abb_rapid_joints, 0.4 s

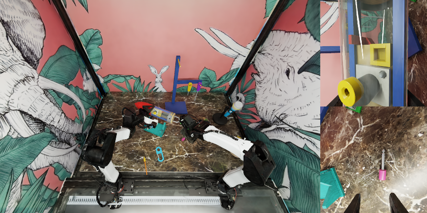R joints 40 87 60 -42 11 83, 284 -117 100, 38 6 -92, -66 -68 -32, 39. L joints -12 98 43 44 32 93, 424 108 173, 67 -72 -16, -15 9 -99, 71. Camera -106 52 886, 62 0 -78, 0 -100 0
T_ROB_R: MoveAbsJ [39.5,87.3,60.0,-42.3,11.0,83.4], vmax, fine, tool0;
T_ROB_R: g_MoveTo 38.9;
T_ROB_L: MoveAbsJ [-12.2,98.1,43.4,44.1,32.3,93.4], vmax, fine, tool0;
T_ROB_L: g_MoveTo 70.8;

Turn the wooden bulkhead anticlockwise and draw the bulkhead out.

T_ROB_R: MoveAbsJ [29.5,75.0,46.4,-22.1,-9.8,69.8], vmax, fine, tool0;
T_ROB_R: g_MoveTo 33.7;
T_ROB_L: g_MoveTo 30.2;
